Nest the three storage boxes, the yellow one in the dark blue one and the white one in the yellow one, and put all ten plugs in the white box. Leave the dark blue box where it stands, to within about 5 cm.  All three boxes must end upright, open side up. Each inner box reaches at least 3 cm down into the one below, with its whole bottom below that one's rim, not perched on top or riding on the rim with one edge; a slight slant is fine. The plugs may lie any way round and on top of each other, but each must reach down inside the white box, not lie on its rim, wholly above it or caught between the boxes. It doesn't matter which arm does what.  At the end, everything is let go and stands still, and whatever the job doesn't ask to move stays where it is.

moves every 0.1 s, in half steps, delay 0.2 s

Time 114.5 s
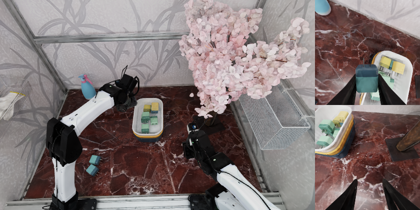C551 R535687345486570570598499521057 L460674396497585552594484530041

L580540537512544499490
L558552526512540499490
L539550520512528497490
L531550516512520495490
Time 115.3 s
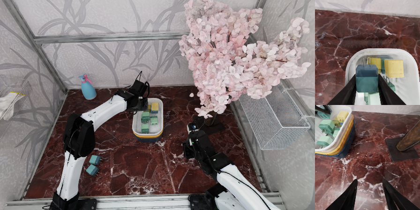C551 R535687345486570570598499521057 L475690403511585552599487500041

L519492509508502494514
L519492509508502494513
L514470507506500496512
L508450501
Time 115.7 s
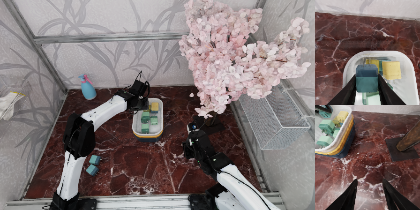C551 R535687345486570570598499521057 L476689404513583554599485499047

L502420496500492498500
L497398490496486500500
L478416463490480503500
L458446439484476507500
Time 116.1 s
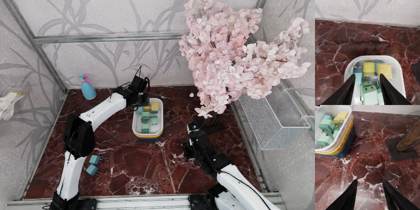C551 R535687345486570570598499521057 L477680406515580558598483498052

L432498404479472509522
L419500389481470509522
L412490379488468505511
L417476387498466500500
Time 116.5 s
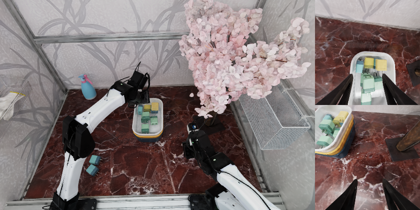C551 R535687345486570570598499521057 L474676399508585552599485508068

L415484385500462498500
L415496385500460498500
L412504381500458498500
L408510376500456498500
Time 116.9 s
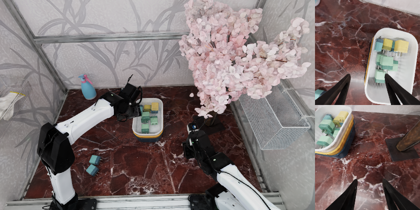C551 R535687345486570570598499521057 L461678378499589546597490522074

L406514374498456500500
L406516374498456500500
L406526374496456502500
L402538368494456504500
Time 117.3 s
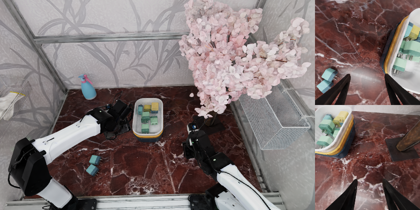C551 R535687345486570570598499521057 L448682358491591541592492538074

L402550368492456506500
L402558370490456507500
L406560378490456507500
L411560385492458506500
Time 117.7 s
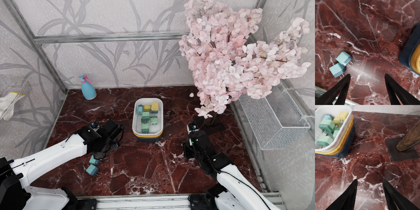C551 R535687345486570570598499521057 L435690337485592535584493554074

L426552408494464506500
L439544430496470506500
L459524458496478506500
L473508478498486506500
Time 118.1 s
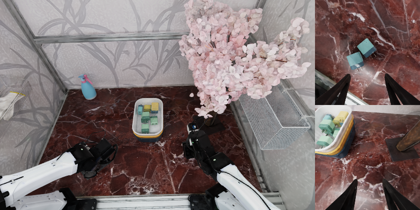C551 R535687345486570570598499521057 L425701321479594528575497566074

L481496489500490506500
L483496489500492506500
L483496489500494506500
L483496489500494506500
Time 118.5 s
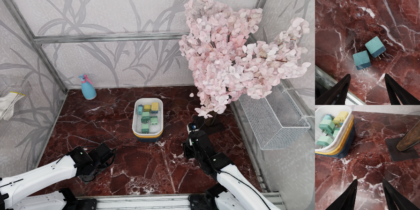C551 R535687345486570570598499521057 L422703318477594526571498570074

L481496491498496506500
L483496491498498506500
L486498493498498506500
L492500495
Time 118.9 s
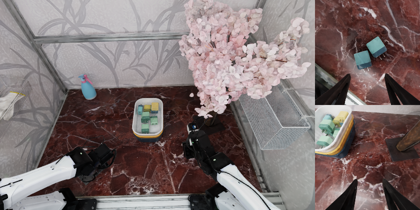C551 R535687345486570570598499521057 L422703318476594526570498572074

L494500498
hold
hold
hold
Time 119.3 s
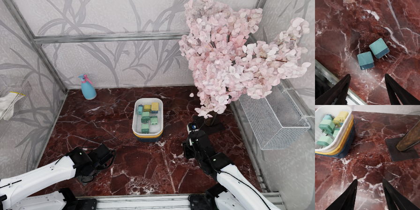C551 R535687345486570570598499521057 L420702317474593525569499572074

hold
L496520506
L491540513
L489552517
L496552526502502498500
L504542532506504496500
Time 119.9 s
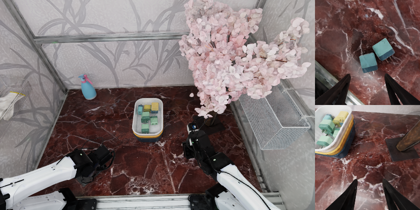C551 R535687345486570570598499521057 L418706316472593523568502573074

L508534534508504494500
L512520527508504494500
L513508523508504494500
L513500517506504496500
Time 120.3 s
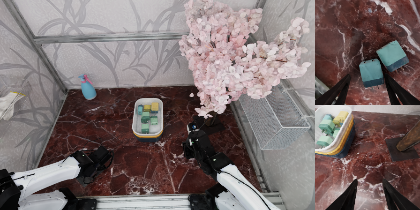C551 R535687345486570570598499521057 L416713318471593522567503574074

L511500513504504498500
L509498511504504498487
L509498509504504498487
L507498510502502498480
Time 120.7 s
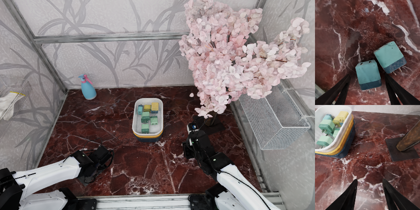C551 R535687345486570570598499521057 L417714319472593524568501574071

L504498506502502498487
L504498504502502498493
L502498504
hold
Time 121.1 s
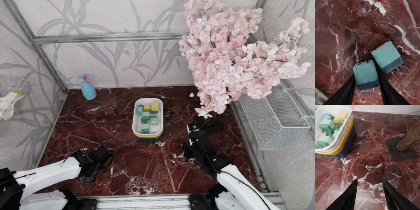C551 R535687345486570570598499521057 L417714320473593525569500573049

hold
L500498500500498500460
L500498500500498500460
L500498500500498500460
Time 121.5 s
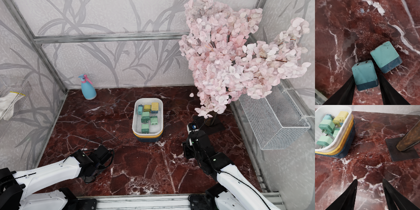C551 R535687345486570570598499521057 L417714320474593525569500572047

L500498500500498500460
L500498500500498500460
hold
L504472494
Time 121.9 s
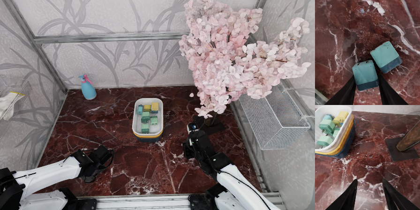C551 R535687345486570570598499521057 L417714320474593525569500572046

L505446488500500500490
L524408497500512500490
L534386502498522502490
L554382523494532504490
L567388540493538508490
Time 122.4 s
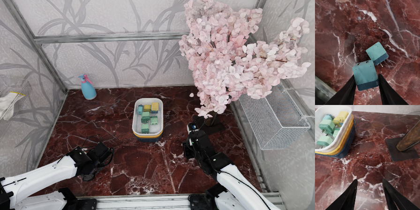C551 R535687345486570570598499521057 L421704322477593529571496571045

L582402557491544511490
L592414568491548513490
L601422576491550511490
L607426579493552508490
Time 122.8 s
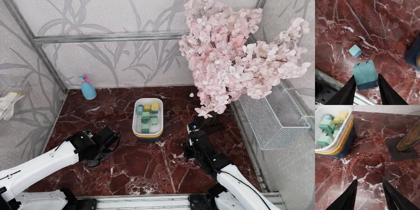C551 R535687345486570570598499521057 L434684332482592534581494558045

L613440583493552508490
L620452587492552506490
L626490588492552506490
L628522590492554506490
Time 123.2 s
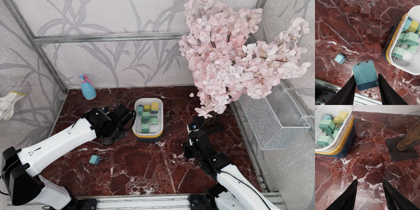C551 R535687345486570570598499521057 L452670348488592538592496540045

L617566581492552506490
L615590575494552504490
L587594553496544500490
L566586536500538496490
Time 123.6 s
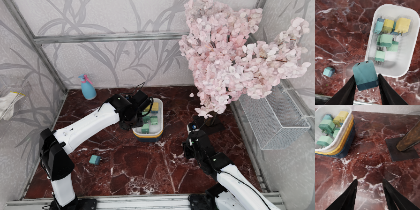C551 R535687345486570570598499521057 L469674363492593537598501518045

L545570521503526492490
L535568512503518492490
L531550508501512492490
L529528508503508492490
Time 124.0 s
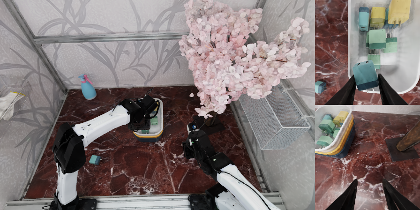C551 R535687345486570570598499521057 L475687368495593536600504504045

L527518508501508492490
L522518505500506494490
L518520501498506496514
L518520499498506496513
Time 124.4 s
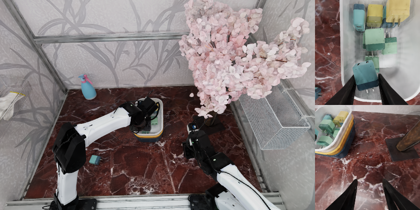C551 R535687345486570570598499521057 L477690369498593537600502502045

L514496497498504498512
L508468496
L489434491496484498500
L477408483496468494500
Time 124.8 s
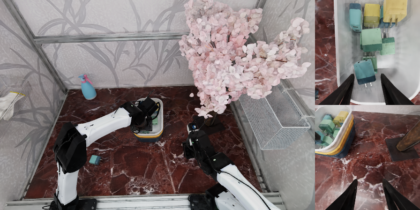C551 R535687345486570570598499521057 L478690369500593537600500501057

L437412462492448495500
L400426438488434495500
L369452418486424495510
L352468413488418493511
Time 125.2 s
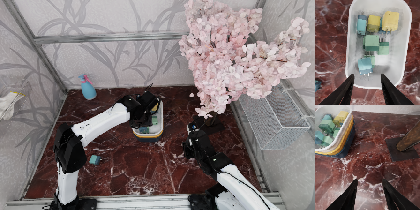C551 R535687345486570570598499521057 L477681368498593536599497513057

L353504417490414493506
L365534422489414491500
L379556427489414491500
L390562435493414488500
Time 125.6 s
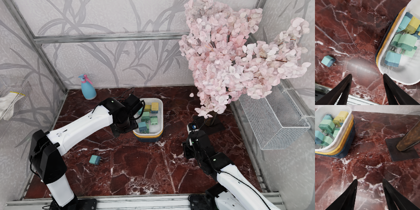C551 R535687345486570570598499521057 L455679355488596526588498548067

L398558442499414486500
L398556442501414484500
L402552446501418486500
L407548450501422486500
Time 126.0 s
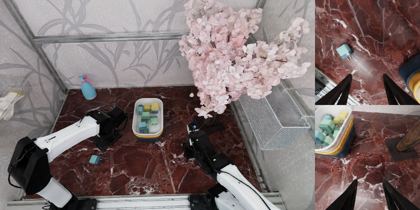C551 R535687345486570570598499521057 L435692344480597512561503579067

L430542462501438488500
L448536471503450490500
L477518485504470494500
L494504494506482496500
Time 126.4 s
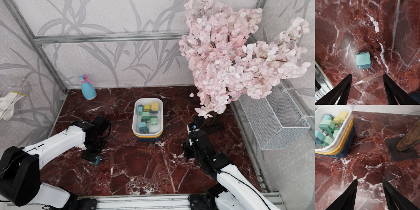C551 R535687345486570570598499521057 L419701335481598502528503596067

L502492500506490496500
L500490496504492498500
L498490492500494498500
L497492490500494500500
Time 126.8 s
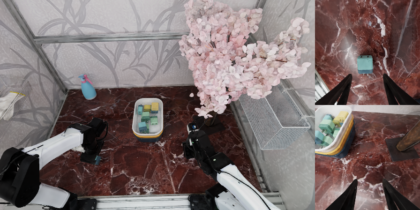C551 R535687345486570570598499521057 L418704335483599503521501598067

L495494488
L495496488
L495498488
L496500492
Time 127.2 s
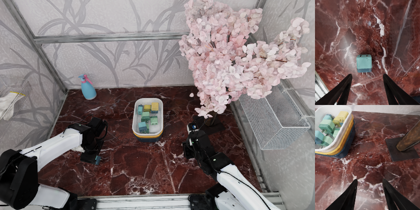C551 R535687345486570570598499521057 L418703335484599505519498598067

L498500494
hold
hold
hold
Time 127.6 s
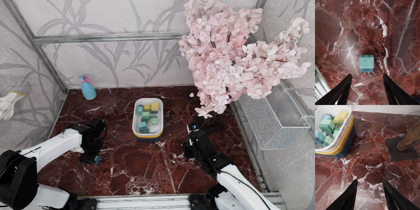C551 R535687345486570570598499521057 L418703334484599503518500598067

hold
L496524502
L492548504
L488566507
L491574517
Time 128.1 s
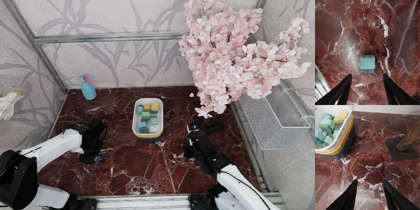C551 R535687345486570570598499521057 L417704333483599502518501598067

L498550524506504498500
L504526528508506498500
L506508528508506498500
L505504522506504498500
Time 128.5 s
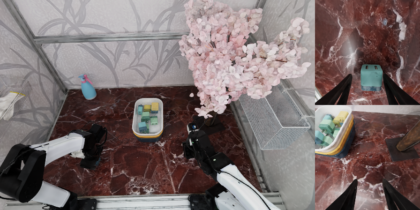C551 R535687345486570570598499521057 L415713331482598499516504599067

L503504516
L503504514
L503502512502504500490
L502500508502504500490
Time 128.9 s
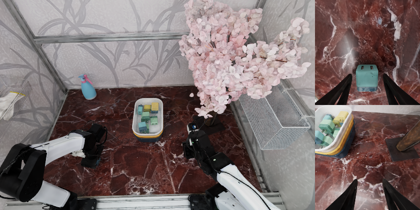C551 R535687345486570570598499521057 L416714333483599502517501599067

L500498506502502500460
L500496506502500500460
L500496504502500500460
L500496504500500500460
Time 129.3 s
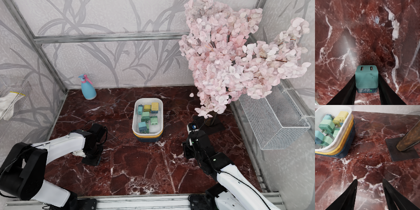C551 R535687345486570570598499521057 L416714334484599502519501598041

L500496502500500500460
L500496502500500500460
hold
hold
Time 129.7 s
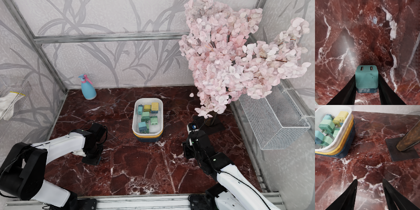C551 R535687345486570570598499521057 L416714334484599503519500598041

hold
L502474498
L504450498
L529416514504518502490
L552392525510536505490
L574380535512554507490
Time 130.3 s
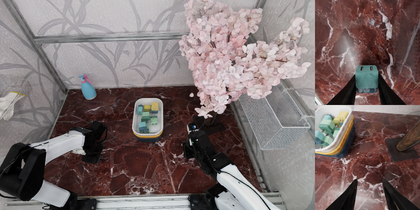C551 R535687345486570570598499521057 L416710336484599503519500598041

L581378539513562511490
L583386545513564515490
L587398549511566519490
L594418556511566521490
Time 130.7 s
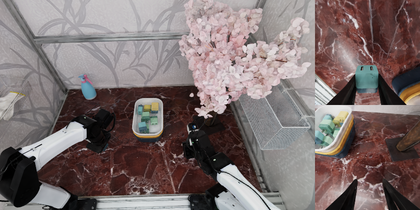C551 R535687345486570570598499521057 L431690345487598518544489589041

L600430562511566521490
L607444571511568523490
L615452577511568523490
L621474581510570525490
